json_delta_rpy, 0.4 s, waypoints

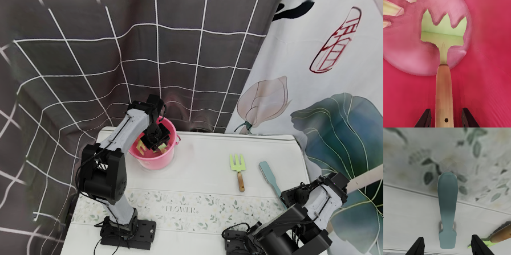R 169 -361 78, 26 11 -96, -40 92 0, 50. L 308 150 122, 1 -21 -98, 70 -70 15, 34. Camera -86 5 913, 53 3 -85, 10 -99 2

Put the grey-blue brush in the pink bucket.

{"right": {"position": {"x": 18.5, "y": -1.8, "z": -42.6}, "rotation": {"roll": 2.5, "pitch": -8.5, "yaw": -1.1}, "grip": 0.52}, "left": {"position": {"x": -54.3, "y": 49.8, "z": 77.5}, "rotation": {"roll": -0.1, "pitch": 0.7, "yaw": -4.3}, "grip": 0.46}}
